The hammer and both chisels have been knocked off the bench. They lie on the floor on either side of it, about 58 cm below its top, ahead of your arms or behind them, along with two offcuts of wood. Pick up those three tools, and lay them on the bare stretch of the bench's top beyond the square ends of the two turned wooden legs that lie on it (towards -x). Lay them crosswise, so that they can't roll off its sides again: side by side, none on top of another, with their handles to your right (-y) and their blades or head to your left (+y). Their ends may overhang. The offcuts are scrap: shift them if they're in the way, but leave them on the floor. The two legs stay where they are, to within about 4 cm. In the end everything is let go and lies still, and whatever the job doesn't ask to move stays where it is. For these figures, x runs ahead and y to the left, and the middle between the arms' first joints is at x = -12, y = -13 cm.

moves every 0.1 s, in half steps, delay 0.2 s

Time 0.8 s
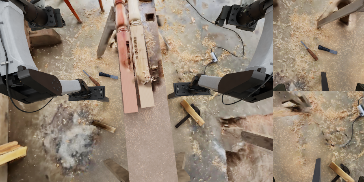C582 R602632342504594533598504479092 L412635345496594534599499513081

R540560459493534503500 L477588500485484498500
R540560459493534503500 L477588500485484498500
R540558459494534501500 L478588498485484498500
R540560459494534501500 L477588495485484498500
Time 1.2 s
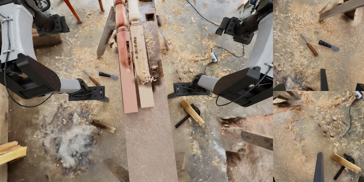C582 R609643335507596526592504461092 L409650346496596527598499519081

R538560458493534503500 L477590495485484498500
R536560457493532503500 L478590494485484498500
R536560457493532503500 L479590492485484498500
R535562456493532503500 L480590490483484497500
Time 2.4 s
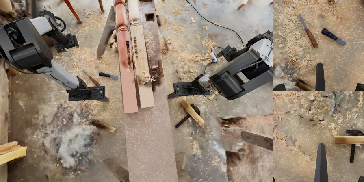C582 R627677314508599510558503419092 L402693346499600506593499537081

R523566448493530507500 L485590479486484496500
R522566445495532508500 L485590479488484497500
R520566444496532507500 L486588477488486497500
R516566444496532507500 L487588475488486497500
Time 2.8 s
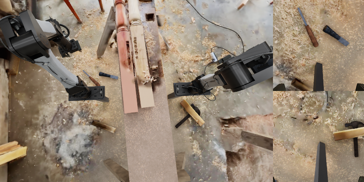C582 R631687307506600506545503411092 L400707345501600501591499542081

R513566445495530508500 L487588475489484495500
R514566443495532508500 L485588479490484496500
R513566442496532507500 L486586482492484497500
R510566443496532507500 L484584488494486499500
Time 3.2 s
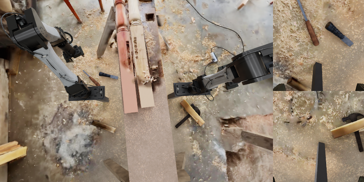C582 R635698298503600504528503404092 L399722341503600495588500547081

R505566442497532508500 L483582494496486500500
R505566442497532508500 L483582494496486500500
R505566442497532508500 L482582491497484498500
R505564442497530508500 L483584489497484498500
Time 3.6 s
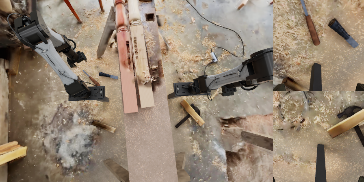C582 R639711288500600502507502400092 L398738337506599490585500553081

R510562443497530505500 L484584488497484498500
R521560443497530501500 L489586488497486498500
R529560442497532498500 L490586486497486498500
R525562440497532498500 L491586485497484498500
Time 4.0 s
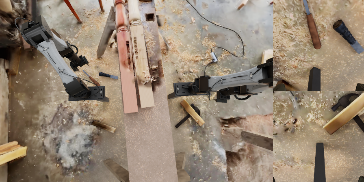C582 R637722278495600501490501401092 L397752334508599487581501558081

R521564440498532499500 L490584482497484498500
R518564441498532499500 L492584483498484496500
R518564441498530499500 L492586483499484497500
R517564442497530498500 L493586481499484497500
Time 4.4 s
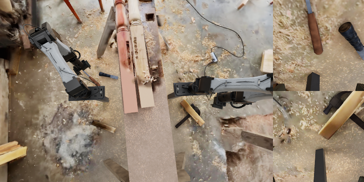C582 R639734269495600502472500404092 L396767331510598485578502563081

R515566441497530498500 L497586479499484497500
R514566440497530498500 L498586477498484496500
R512568439497532498500 L498578480499486497500
R511568441497532498500 L499572483500486496500
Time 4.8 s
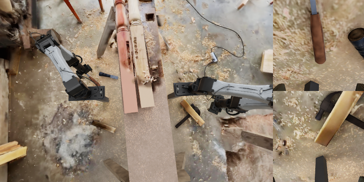C582 R640745260495600502457500410092 L396781327512598483574502568081

R508568441497532498500 L498554487502488497500
R506568440497532498500 L500542493502490497500
R505568439498530496500 L498524499504492498500
R506564445498528496500 L498514503503494499500
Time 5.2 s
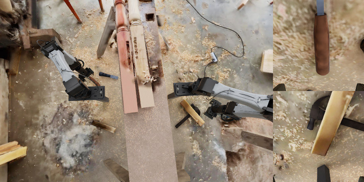C582 R641755253496600502444499417092 L396790324514598483571503571081

R505546458498522496500 L501508503503494499500
R507538466498518496500 L501506503503494499500
R507534469498516496500 L502506501
R507534469498516496500 L502506501
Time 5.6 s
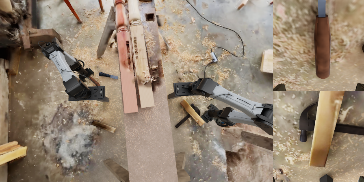C582 R640765245496600502433499426092 L396792324514598483570503571081

R504530474497514498500 L502506501
R505522480497510498500 L502506501
R504518482497508498500 L502506501
R504518482497508498500 L502506501
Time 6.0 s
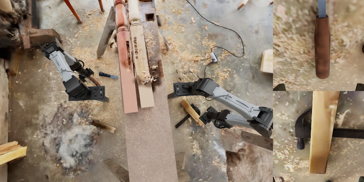C582 R640770242497600502428499431092 L396792324514598483570503572081

R504520479497510498500 L502506501
R503520480498510499500 L500504500
R503520480498510499500
R503514483498508499500
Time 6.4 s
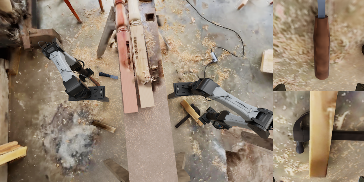C582 R640772240498600502426499433092 L396792324514598484569502572081

R500510488
R500506493
R499506494
R499506494
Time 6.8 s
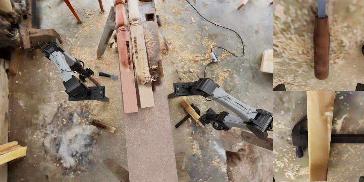C582 R641773239498600501424499435092 L396792324515598484568502573081

R499506494
R499506494
R500506496
R499506497
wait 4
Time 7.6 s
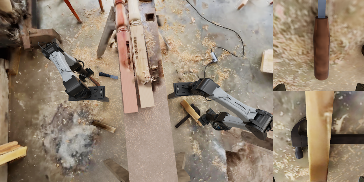C582 R641774238498600501424499436092 L396792324515598484568501573081

R491508511498500499495 L501514498499502497500
R484512523498500499495 L503526499498502496500
R464522546 L504544498496502495500
R447530566 L510554492493504493500
R441538576 L507558493496504495500
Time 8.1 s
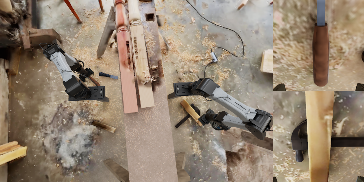C582 R641775238501600499423500436088 L395796325514598485568501573081

R437540579504498505500 L506554494
R440542571 L505544496
R442544567 L504538498
R446548561 L503532499
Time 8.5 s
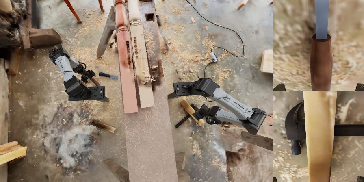C582 R632783249501600499423500436088 L396807324516597483568501573081

R446552556 L503526499
R461556540 L504518498
R479558527 L504512498
R498554511 L504506498498502496460
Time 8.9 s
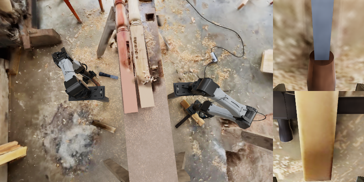C582 R621792259498600501423499436088 L396812325516597484568501573081

R511552502 L504502498498504496460
R510544499 L501500498499504497460
R505540503 L501498498498504499460
R502532504 L502498497498504499470
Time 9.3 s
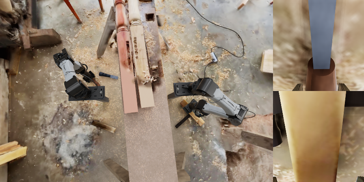C582 R622802259500600499422500437088 L396813325516597483568501573030

R501528506 L502498497498504499472
R502520504 L502498497498504499472
R502514504 L502498497498504499472
R502506504500498500460 L502498497
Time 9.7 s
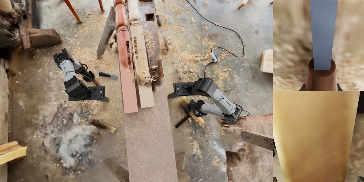C582 R622808259500600499422500437088 L396813325517597483568501573029

R501502506500498500460 L502498497
R501500506500498500460 L502494497
R500500504500498500460 L502490497
R499500506500498500460 L502460497
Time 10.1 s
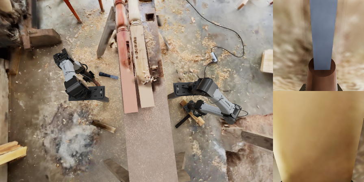C582 R622809259500600499422500437058 L396813325517597483569501573029

R499500506500498500460 L500430500
R499500506 L494426510
R499500506 L474418538507506504490
R499500506 L466408554512512507490
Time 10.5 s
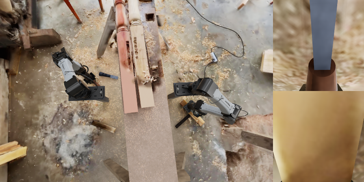C582 R622809259500600499422500437058 L401807317521595477569502573029

R499500506 L468394555512516507490
R499500506 L476414546508514505490
R499498506 L486416538507520504490
R499496506 L494412532507526504490
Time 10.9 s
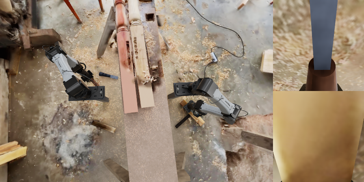C582 R622809259500600499422500437058 L398796322519596481571500570029

R499496506 L501400533507532504490
R499494506 L492418540508528505490
R499484506 L488416546511530505490
R499472506 L491410541510534504490
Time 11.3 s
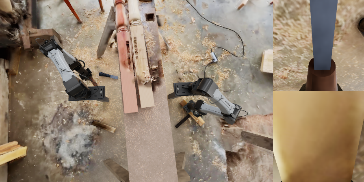C582 R622809259500600499422500437058 L400783323518596479579498562029

R500462504 L498398537508538505490
R514464497 L497420536508532505490
R545448492496488495490 L499404535508538505490
R567432494494478491490 L507384530507546504490
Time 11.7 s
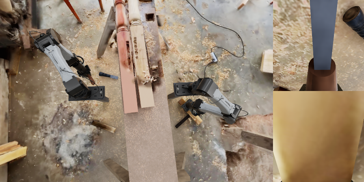C582 R616807263496600502422498437058 L400771326515597481587496549029

R574436506495470490490 L511374528508550503490
R571454514495466490490 L506382539511548505490
R562468522497464493490 L504394535511544505490
R542474516498474496490 L502426523507532504490
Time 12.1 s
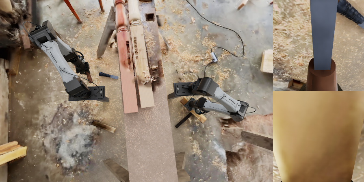C582 R623800265498600500430499428058 L403755328513597480595493531029

R543478517498472496490 L506428518507532504490
R546480524499470494490 L509420515507534504490
R555480532499462494490 L514400518507540504490
R554480519498472492490 L505422526511532505490
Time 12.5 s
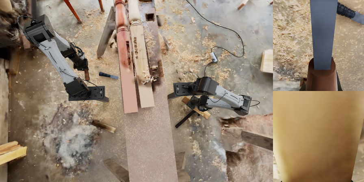C582 R625799268497600500439499420058 L404746329511597480598492518029

R560484521498472492490 L503424525511532505490
R563488527499468490490 L510418514510534504490
R570490539499462490490 L520404510508538503490
R563488527499470490490 L510426518511530505490
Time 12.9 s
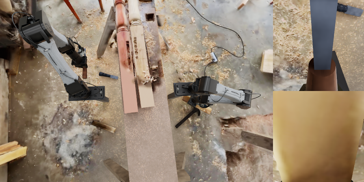C582 R627799274495600500454498411058 L407733330510598481600490501029

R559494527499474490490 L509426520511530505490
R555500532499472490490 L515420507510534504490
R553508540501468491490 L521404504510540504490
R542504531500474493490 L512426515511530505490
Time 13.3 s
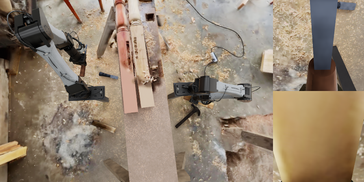C582 R631800279496600500467498406058 L409721331508598482599489486029

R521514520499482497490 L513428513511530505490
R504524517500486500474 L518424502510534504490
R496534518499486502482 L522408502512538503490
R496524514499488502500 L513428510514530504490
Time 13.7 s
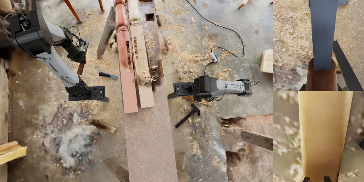C582 R637803283501600499476500403003 L412710331506598484595489472029

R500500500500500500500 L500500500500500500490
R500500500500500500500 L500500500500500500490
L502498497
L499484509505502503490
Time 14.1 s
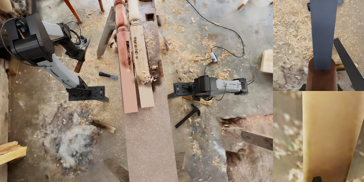C582 R636806284500600499478499402000 L413704331505599486592490463029

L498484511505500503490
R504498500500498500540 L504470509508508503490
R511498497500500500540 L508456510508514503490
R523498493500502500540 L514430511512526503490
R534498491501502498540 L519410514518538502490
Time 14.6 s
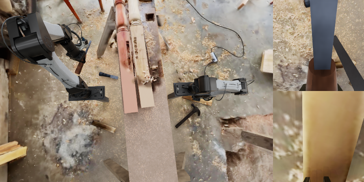C582 R636806284500600499478499402028 L414704330506598483592488463029

R535498489499502497533 L516420519518536502490
R541496488500502496514 L518418520520540503490
R544494485 L522414518518542502490
R544492485500502496500 L520418517518540502490
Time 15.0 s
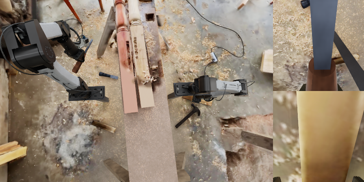C582 R639807282498600499476499403081 L417693328505599485585488449029

R550492484 L520414524522542502490
R555490483500502496500 L524410518521544501490
R557490484500500493500 L524418515518540502490
R556490485500500493500 L525416516521542501490
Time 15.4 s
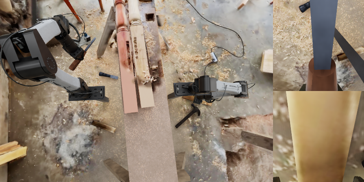C582 R642807280497600499473498404081 L421681327504599487573488433029

R552488485500500493500 L531414510519546500490
R548488487500500493500 L530424509519540500490
R542490489500498493500 L532420513522542499490
R537492493 L539416505520546498490
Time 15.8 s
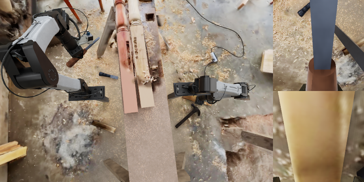C582 R646808278497600499471499404081 L424672326503599489560490421029

R534494495 L535428505520538498490
R528500496 L539428505521542497490
R521508497 L548424499518546497490
R514508497 L539438501517538496490
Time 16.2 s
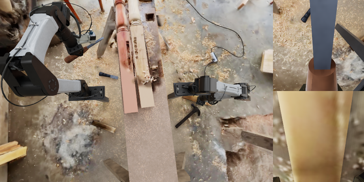C582 R649808277499600499471499404081 L429661325502600494541494409029

R501516498 L547438501519540495490
R494522499 L555436492518544494490
R497524498 L568432486518554494490
R498522499 L572432486520554494490
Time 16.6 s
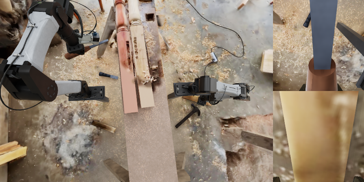C582 R651810277500600499471499404081 L436654323501600495520495402029

R503516499 L576440479519556493490
R504512498 L578448473516554493490
R504506498500498500460 L578452466514554492490
R504504498500498500460 L575456462514552492490
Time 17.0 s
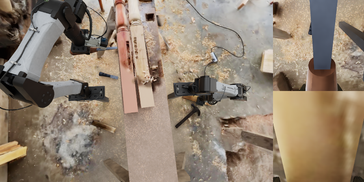C582 R651813277500600499471499404081 L448647320502600499490500401029

R501502498500498500460 L574458456514552492490
R503500499500498500460 L573460451514552492490
R503500499500498500460 L569460446514552490490
R503500499500498500460 L563460445514550490490
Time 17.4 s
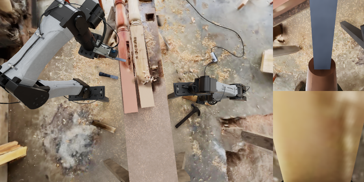C582 R651813277500600499471499404057 L461643313503600501460502408029

L559460440512548489490
L558460437511550490490
R503492499 L554462435511550490490
R503486499 L552464436509548489490
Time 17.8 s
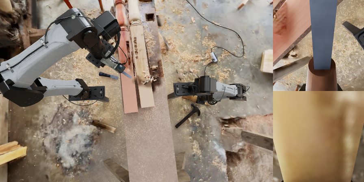C582 R651813277500600499471499404057 L470640304505600501438504422029

R502468501 L548470433508548491490
R503452502 L548472431507548493490
R514444516501490498490 L546474430506548494490
R539442529501482491490 L544474429506546494490
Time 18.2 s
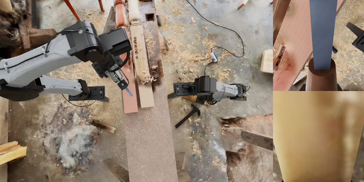C582 R646812278495600499472498404057 L480637290509600501416508446029

R560458540501474487490 L543476428507546493490
R559474549501470487490 L542476425505548492490
R547494541502476489490 L539478425505548492490
R542508531501482491490 L537478424504548493490
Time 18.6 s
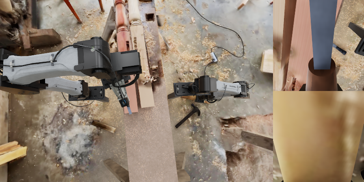C582 R645808282495600499482498402057 L487635278509600499405508470029

R536516518501490491490 L537480422504546493490
R513524510502494497490 L538480420504546493490
R491524506 L533482420504546493490
R487520506 L533482420503548492490
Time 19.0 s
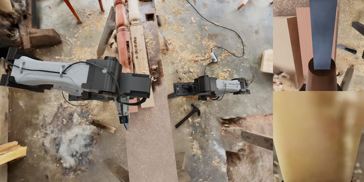C582 R653810285501600499488499401057 L492635266508600498401508492029

R499512506 L532484418504548490490
R507506507 L532484418504548490490
R512500507502496497522 L531486416504548490490
R509498508501498498522 L531488416503548492490
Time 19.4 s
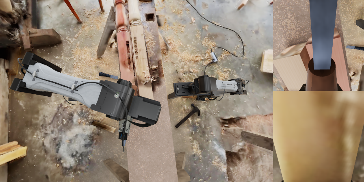C582 R650813285499600499488499401057 L498635251507600497402507520029

R503498507501498498519 L528490416504548490490
R505498508 L525490414504548490490
R503498507 L522492415504548490490
R503498507 L522492412502548489490
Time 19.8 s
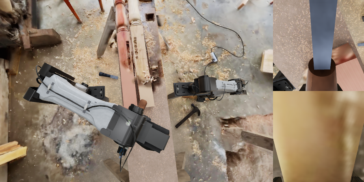C582 R650813285499600499488499401078 L504637237507600497410507544029

R503480507 L520496414503548488490
R503460507 L517498412506550487490
R506432501501494498500 L515500415506548487490
R524408499501492494500 L514500417506548487490
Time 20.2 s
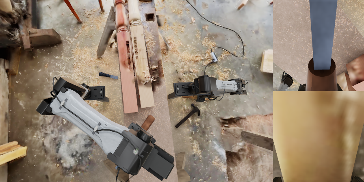C582 R647813285497600499488498401078 L507639222508600496424508564029

R548420499502492489500 L510496443503536488490
R546430479503482488500 L510498443504536486490
R525438456503474492500 L512500435505538484490
R496446434502462497500 L515508420509544482490
